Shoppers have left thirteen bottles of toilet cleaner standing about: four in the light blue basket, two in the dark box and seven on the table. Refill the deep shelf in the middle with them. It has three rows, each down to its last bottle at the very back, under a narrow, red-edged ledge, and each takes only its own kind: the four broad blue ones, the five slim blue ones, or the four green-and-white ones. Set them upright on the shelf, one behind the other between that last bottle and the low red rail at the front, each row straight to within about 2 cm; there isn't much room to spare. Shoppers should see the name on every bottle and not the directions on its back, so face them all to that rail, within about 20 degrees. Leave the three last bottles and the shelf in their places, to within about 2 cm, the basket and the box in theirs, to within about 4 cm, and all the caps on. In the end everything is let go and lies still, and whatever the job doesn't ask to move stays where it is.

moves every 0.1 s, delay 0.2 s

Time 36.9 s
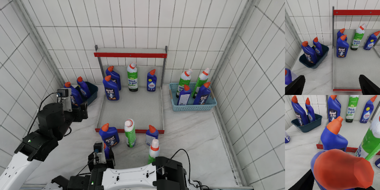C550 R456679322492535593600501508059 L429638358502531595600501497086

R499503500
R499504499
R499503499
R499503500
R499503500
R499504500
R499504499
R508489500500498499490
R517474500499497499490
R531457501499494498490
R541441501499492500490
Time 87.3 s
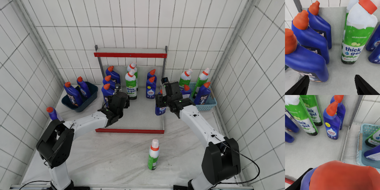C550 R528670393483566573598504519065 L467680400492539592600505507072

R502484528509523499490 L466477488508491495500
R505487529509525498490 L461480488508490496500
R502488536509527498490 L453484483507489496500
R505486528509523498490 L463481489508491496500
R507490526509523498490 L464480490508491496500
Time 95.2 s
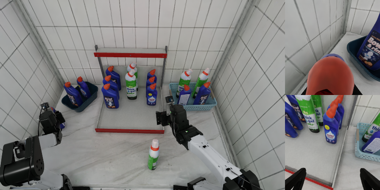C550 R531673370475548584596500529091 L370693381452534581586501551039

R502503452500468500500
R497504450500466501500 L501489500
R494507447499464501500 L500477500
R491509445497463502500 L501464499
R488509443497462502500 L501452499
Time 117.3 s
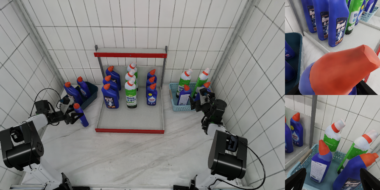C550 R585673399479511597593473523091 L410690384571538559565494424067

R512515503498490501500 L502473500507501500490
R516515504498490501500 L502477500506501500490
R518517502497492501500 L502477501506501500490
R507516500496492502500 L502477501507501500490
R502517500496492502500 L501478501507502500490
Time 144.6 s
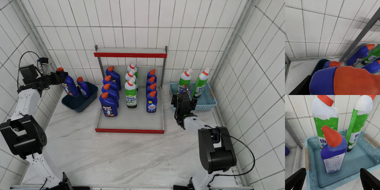C550 R566685404530536588595499468091 L387654423532536588594473477063

R500498501 L499504500
hold
hold
hold
hold
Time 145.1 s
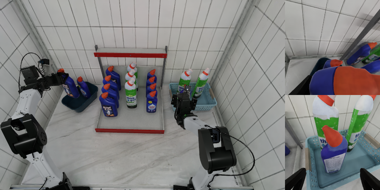C550 R566685404530536588595499469091 L387656423532537587593472478063

L500498500
L500498500
hold
hold
R504504512 L506488492501498501490
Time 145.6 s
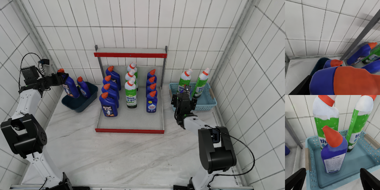C550 R566685404530536588595498469091 L387656423532537587593472478062

R508509523500500501500 L512477484501497501490
R510512527 L519472473501494501490
R508511523 L527461464503493502490
R505507518 L529456461505493502490
R502503516 L529460463505492502490
R503503515 L525471465505491502490
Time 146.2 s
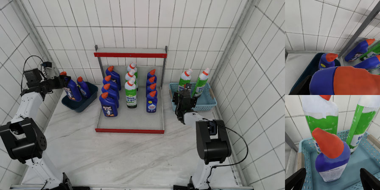C550 R569690413530538588595499468091 L395654414529539587594471481062

R503503514 L521483467503490502490
R503505512 L521490468502489502490
R502505511 L521490469503489502490
R502504510 L520487470504489502490
R501502507 L521485470505489502490
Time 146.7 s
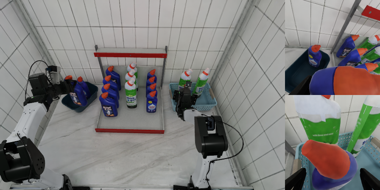C550 R571691418530537588595499468091 L408652401524540588595472487062

R501501503 L520484472506488502490
L519487473506488502490
R500500500501499500496 L520490475506487502490
L519492476506486501490
L518492478506485501490
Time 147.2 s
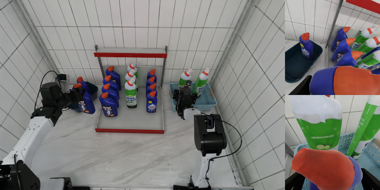C550 R571692420529537588595499469090 L422654388520540589596473491062

R500502499 L518493482506484501490
R500503499 L518494487507483501490
R500504498 L516496490508482501490
R500504498499500500495 L514501496508481501490
R500504498499500500495 L511505501509481500490
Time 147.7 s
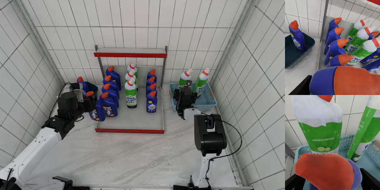C550 R571691420529535589595500469088 L439659379516541590596474495062

R500504498 L508505506510481500490
R500503499499500500460 L499516509509482500490
R500502499499500500460 L491524509507484501490
R500502500499500500460 L484524508507486500490
R500502500499500500460 L484520507507488501490
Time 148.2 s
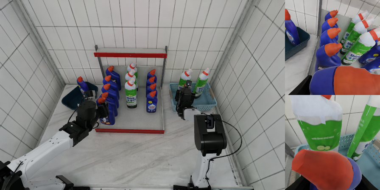C550 R571691420529536589595500469065 L449669377509539592597475501062

R500502500499500500460 L486511507508490500490
L488506508508491500490
R500490499 L489504507507491500490
R500477499 L489504507506491500490
R500463499 L488504505504491501490
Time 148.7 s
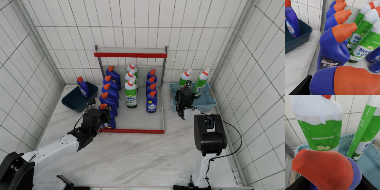C550 R571691420529536589595500469065 L448679378506537593597474504062

R500449498 L487503503503492502490
R500445498 L487503502501492503490
R500433500506501500490 L487503501501492504490
R501422503511501500490 L487504501500492504490
R501422506514501500490 L487503501500492504490
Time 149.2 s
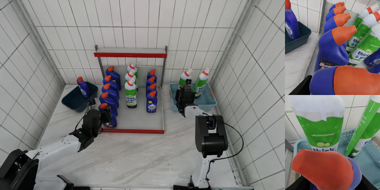C550 R571692418528547583595495470065 L449679379506534594596472503062

R500425507516501501490 L487503501500493504490
R500422507517501501490 L489504500500494504490
R500427507517501501490 L491503500500495503490
R500428507518501501490 L494504499499497503490
R500428508519501501490 L496504499499498502490
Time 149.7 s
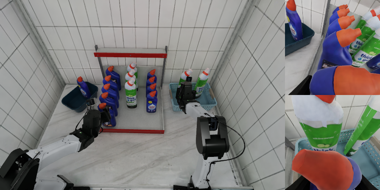C550 R571688418528551581595494471065 L446679379501532595596472508062

R500424508519501501490 L498504499
R500424509520501501490 L499504499
R501424509520501501490 L500504499
R501426508520501501490 L500504499
R501428508520501501490 L500504499
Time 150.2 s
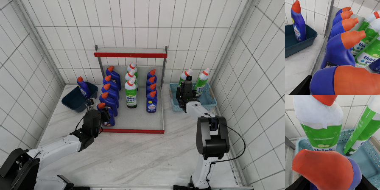C550 R571687417528552581595494471065 L445679380499532595596473510062

R501429508520501501490 L500504499
R501428509520501501490 L500504499
R501427508519501501490 L500504499
R501437506516501500490 L500504499
R501457503511501500490 L501504499
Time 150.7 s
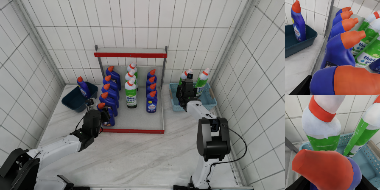C550 R571676419528545585595496471065 L445679380499532595596473510062

R501479502505501500490 L500504499
R501491501 L500504499
R501492501 L500504499
R501490501 L500504499
R501490501 L500503499
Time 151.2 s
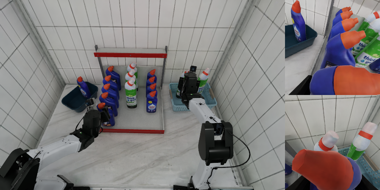C550 R571665420528538588595499470065 L445679380499532595596473510062

R501492500 L500504499
R501495500 L500503499
R501497500 L500503499
R501496500 L500503499
R501495500 L500503499
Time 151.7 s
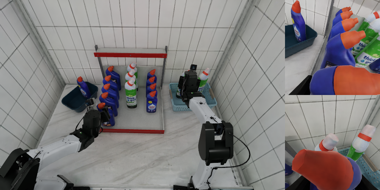C550 R571663420528538588595499470065 L445679380499532595596473510062

R501495501 L500503499
R501495501 L500503499
R501495501 L500503499
R501496500 L500503499
R501497500 L500503499
R500498500 L500503499
R500498500 L500503499
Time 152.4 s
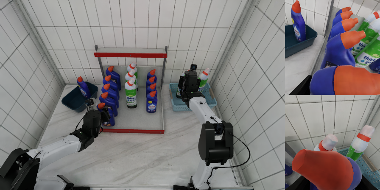C550 R571663420529538588595499470065 L445679380499532595596473510062

R500498500 L500503499
R500498500 L500503499
R500498500 L500503499
L500503499
L500503499
L500503499
L500503499
R499502500 L500503499
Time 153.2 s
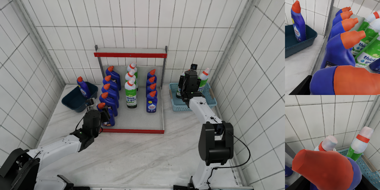C550 R571662420529536589595499469065 L445679380499532595596473510062

R499503500 L499503499
R500503500 L500503499
R498493489499495500490 L500503499499501501531
R495484477499490500490 L500503499499501501531
R494485478499490500490 L500502500499500501526
R492491471498486499490 L502495502502500497500
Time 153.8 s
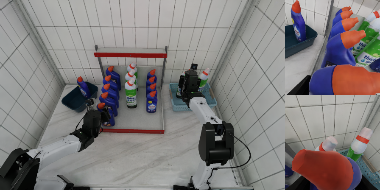C550 R571659418526535590596500472065 L445681379498534594597477510091

R489503467495481499490 L503491503503500496500
R488517470492481499490 L502490504503500496500
R486520468492479499490 L503488496503500496500
R482519466494476499490 L503486488503500496500
R482521470494479499490 L502485487503499496500
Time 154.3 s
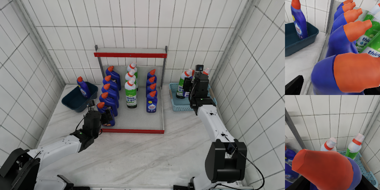C550 R571650405513532594599500486065 L445682378498535593597478510092

R481522468494477499490 L500485478502499497500
R479525467495476499490 L497490471
R481527471494478500490 L495494472
R481531469494477500490 L487495472499498503500
R479531467495475500490 L479497472499499507500
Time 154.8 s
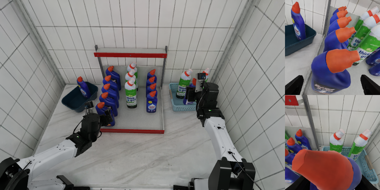C550 R568653391493534594600498508065 L447675371502532595596474507092

R480532469495477501490 L479499474499500509500
R478533467495476501490 L476499479499502512494
R476533466495474501490 L473501485499504516494
R478534467495476501490 L474505487498505516500
R478536465494475502490 L474505489499506516500
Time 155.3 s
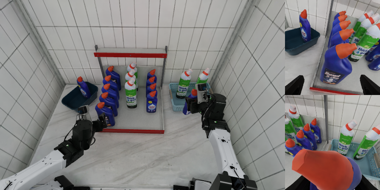C550 R565659379474534590596497528065 L440672362501530595598481505086

R476539462494474502490 L478504489499508516500
R477539463493475503490 L481505490499508515500
R476542460493474504490 L490504493498507511500
R475542458493473504490 L499505496498505507500
R476540460492475505490 L502506497498504504500
